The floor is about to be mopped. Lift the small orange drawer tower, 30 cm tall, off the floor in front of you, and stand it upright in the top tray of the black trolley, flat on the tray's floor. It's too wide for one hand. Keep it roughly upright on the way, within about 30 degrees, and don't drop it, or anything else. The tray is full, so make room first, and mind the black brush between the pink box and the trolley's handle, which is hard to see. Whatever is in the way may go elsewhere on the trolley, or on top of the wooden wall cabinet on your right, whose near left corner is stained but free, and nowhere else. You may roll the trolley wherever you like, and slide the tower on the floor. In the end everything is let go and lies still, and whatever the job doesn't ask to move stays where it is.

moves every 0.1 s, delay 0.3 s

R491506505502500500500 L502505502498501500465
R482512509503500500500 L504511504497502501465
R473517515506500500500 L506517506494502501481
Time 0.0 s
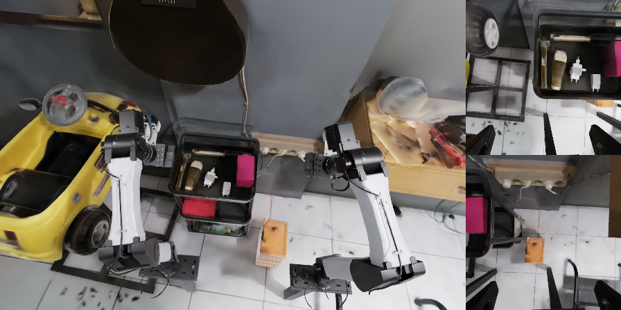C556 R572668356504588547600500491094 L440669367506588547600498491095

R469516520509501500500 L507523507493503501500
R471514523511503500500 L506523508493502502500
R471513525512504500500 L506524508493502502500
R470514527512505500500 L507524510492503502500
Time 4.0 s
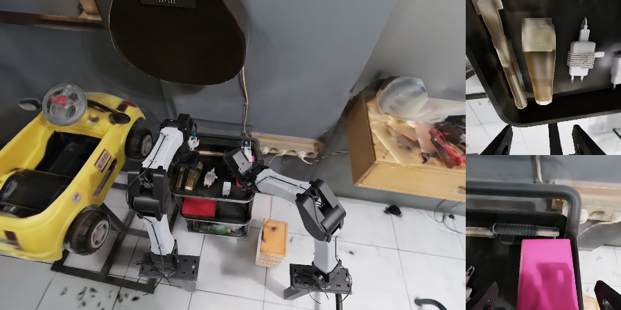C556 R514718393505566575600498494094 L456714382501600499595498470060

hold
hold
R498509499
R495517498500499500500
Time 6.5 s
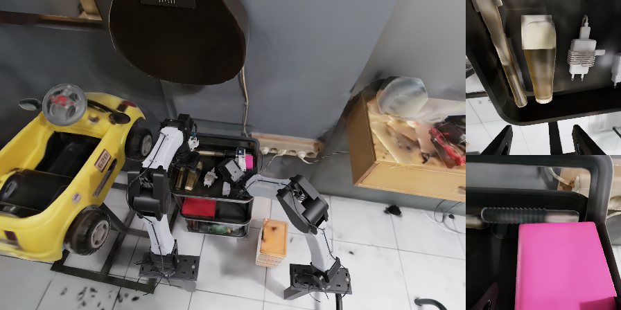C556 R510733394509565576600496492094 L456714382501600498595498470060

R493501497499498502500
R497501499
hold
hold
hold
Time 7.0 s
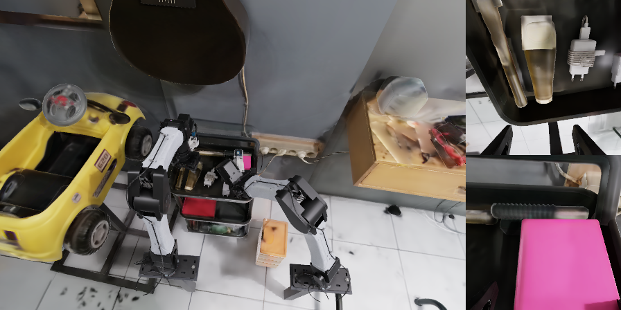C556 R508734393506565575600497494094 L456714382501600499595499470060

hold
R501500500500500500465
R501500500500500500465
R501500500500500500481
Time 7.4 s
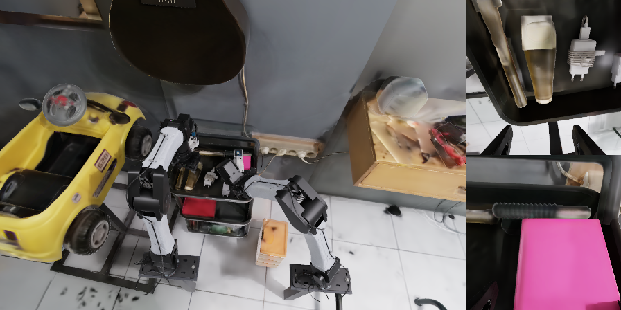C556 R507734393505566575600498495094 L456714382501600499595499470060

R502500500500500499491
R502500500500500499492
R502500500500500499492
hold
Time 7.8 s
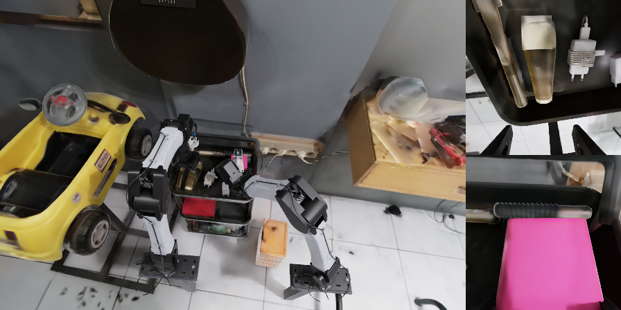C556 R507734393505566575600498495069 L456714382501600499595499470060

hold
R502488500
R502476500
R502462500
R502447499
R502440500
R501430501504501503490
R502426501505501503490
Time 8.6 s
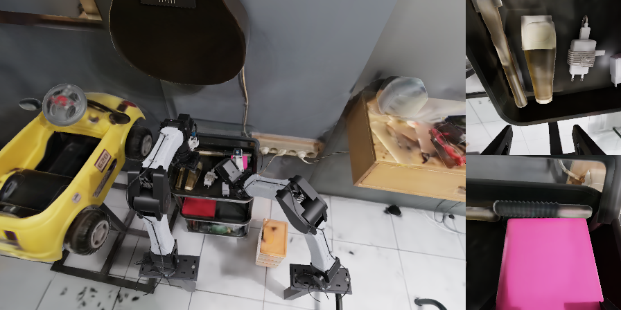C556 R507733392506568573600496496069 L456714382501600499595499470060

R503425500505501502490
R504438499504502502490
R512441497504502501490
R520442494504502501490
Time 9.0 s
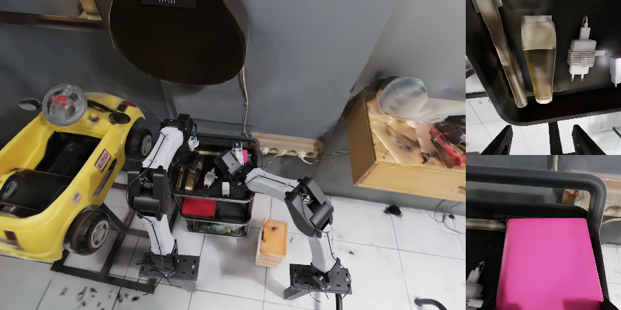C556 R507720392505569573600496496069 L456714382501600499595499470060

R526437493504503501490
R521441496505502502490
R527442498506503503490
R535447497506503502490
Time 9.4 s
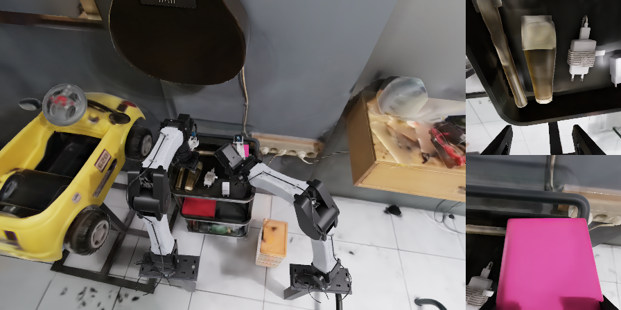C556 R509709390506569572600495497069 L456714382501600499595499470060

R543448495505503501490
R537456495505503501490
R537459493504502500490
R538463492503502499490
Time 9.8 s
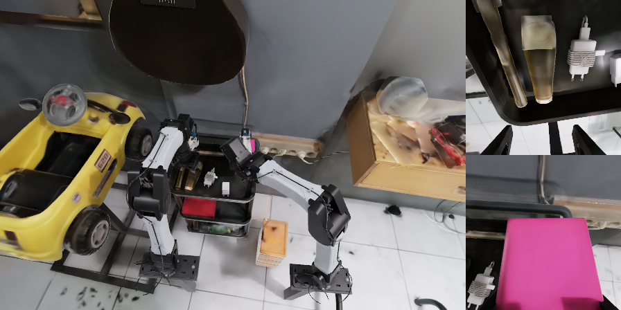C556 R514698389505568573600498495069 L456714382501600499595499470060

R543463490502502499490
R538466492503502499490
R538463491504502500490
R538464490504501500490
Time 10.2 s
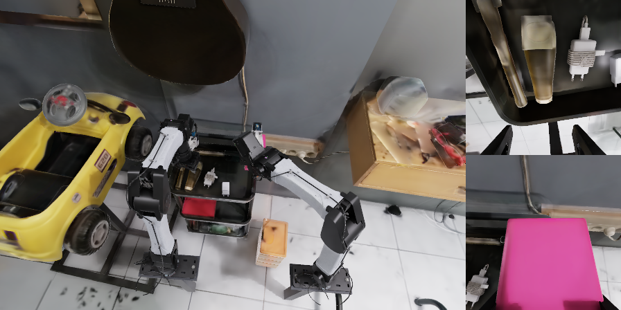C556 R523690388506567574600498493069 L456714382501600499595499470060

R542463489503501499490
R536467491503502499490
R535465490504501499490
R535464490504501500490
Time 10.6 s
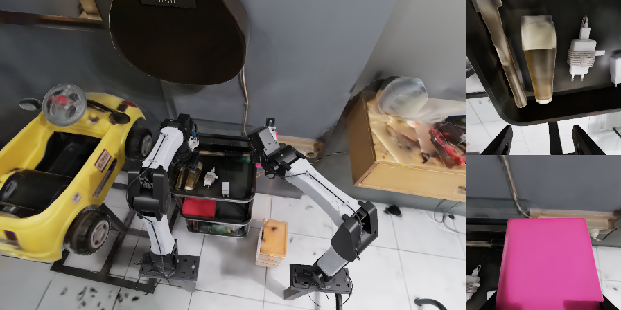C556 R533682386507567574600499492069 L456714382501600499595499470060

R541458490504501501490
R535459491505502501490
R534456491506501501490
R533455490506500501490
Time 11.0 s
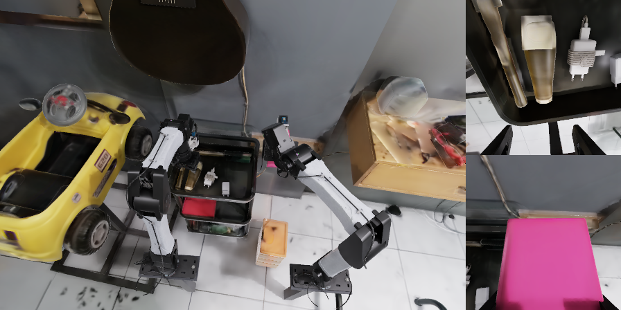C556 R543677384509568573599497490069 L456714382501600499595499470060

R537453488506500501490
R533457490506501501490
R532456488507500501490
R532457488506500501490
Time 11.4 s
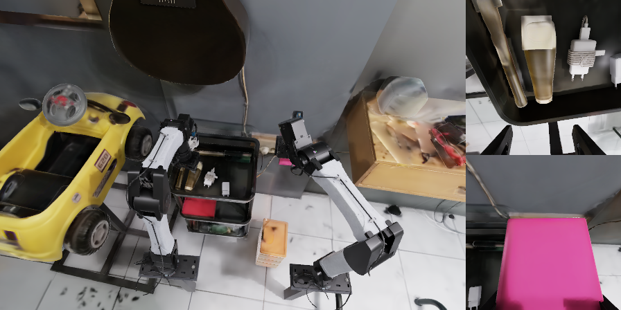C556 R554669382511569572599497488069 L456714382501600499595499470060

R538455487506500500490
R531459488506500500490
R530458486506500500490
R531459486506499500490
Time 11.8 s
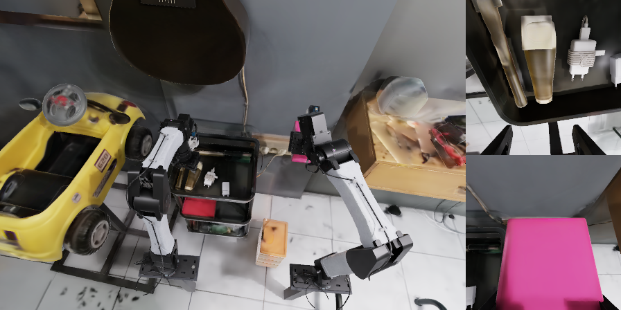C556 R562663381511568572599498486069 L456714382501600499595499470060

R536457486506499500490
R530464488506500500490
R529467488505499500490 L507504501
R531471489505498499490 L514507503
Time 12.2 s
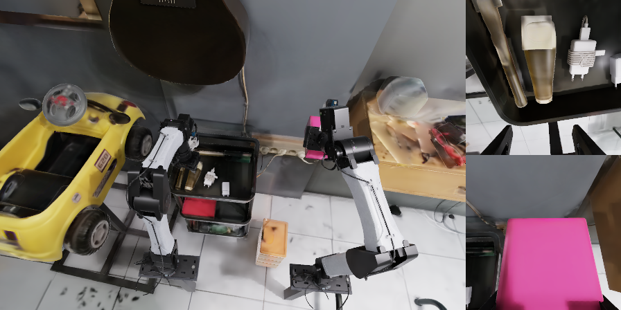C556 R574653379513567573599499484069 L456714382501600499595499470060

R538469490505499499490 L519511505
R530474493505499499490 L516510504
R528478497504497499490 L520513506501499500500
R530483499504497499490 L526515507
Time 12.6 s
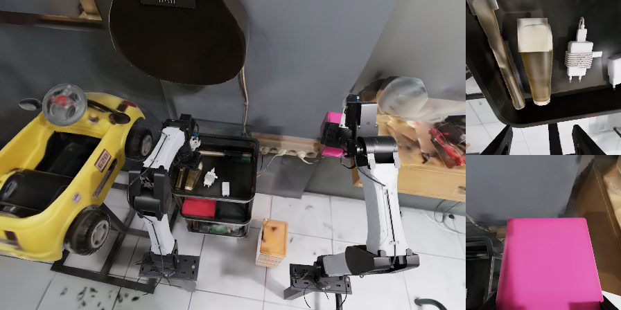C556 R584648376514566573598500482069 L458715382501600499595499468060

R537484501504497499490 L534519509
R529485500504497498490 L526517507
R527485501505496498490 L519516507
R528486503506496498490 L514513507501497500500
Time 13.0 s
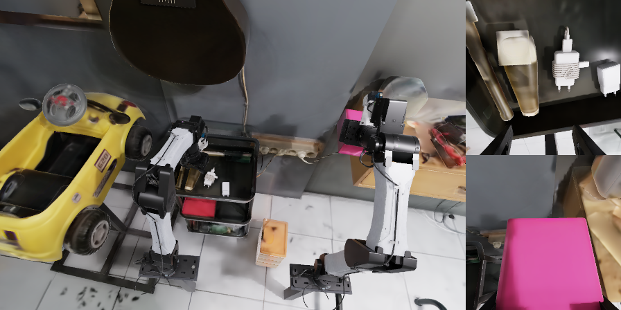C556 R598645375516567573598500478069 L467719384501600499594499466060

R535487504506496499490 L515514508
R529487504506497498490 L512512506
R527486505507496498490 L509513504
R528485505507496497490 L505514503
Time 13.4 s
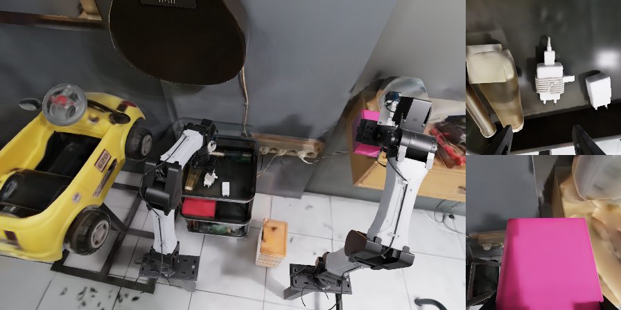C556 R608645375516567572597501478069 L472724385501600498594499466060

R534483507508496497490 L502517502
R529483506507497497490 L502517500
R526490506507497497490 L502520500
R522493505507496497490 L502520500
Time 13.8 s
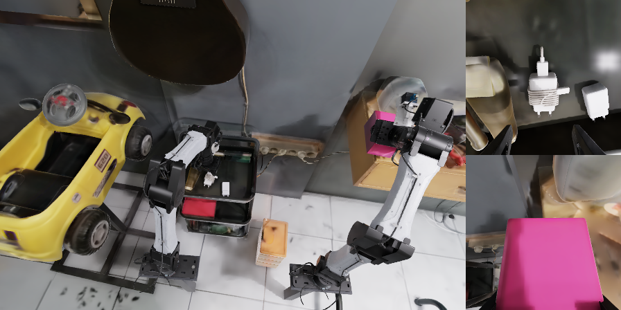C556 R620646376516568572597502476069 L475728386501600499594499467060

R520493504507496497490 L501520499
R518500505505497497490 L501519499
R512505507503497497490 L501517500
R506507507503496498490 L501515500
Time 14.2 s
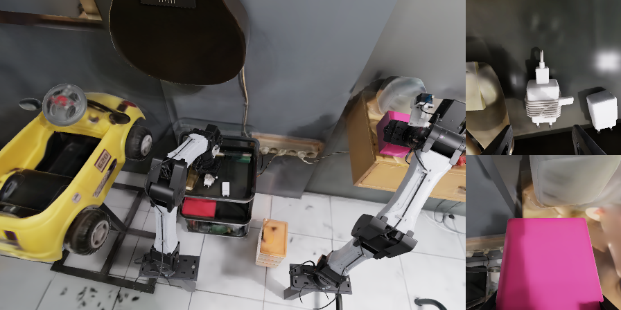C556 R629648376517567573597502476069 L475733386501600499594499467060

R505502506504497497490 L501513500
R504498504505497497490 L501512499
R503495502505498497490 L501511498
R500497500503498498490 L500511497
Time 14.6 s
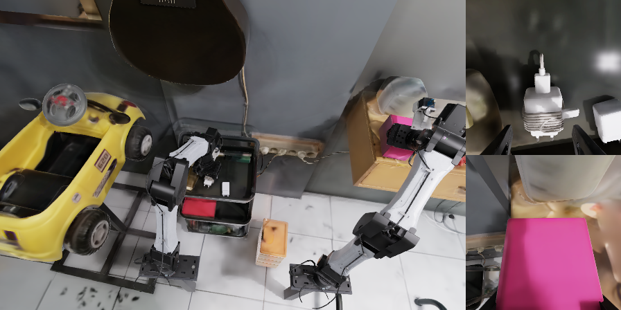C556 R633654377515569571597503477069 L475737386501600499594499467060

R499500498 L500511497
R498502496 L500511498
R497504495 L500510498
R497503495 L500508498
